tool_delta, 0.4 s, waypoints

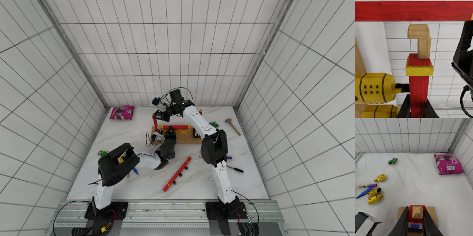R -141 572 492, -89 45 2, 3 0 100, 18. L -45 642 458, 0 0 100, -1 -100 0, 18. Camera 794, -1 77 64, 100 1 0

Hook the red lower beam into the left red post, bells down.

R500500500499499500485 L495496521501498500485
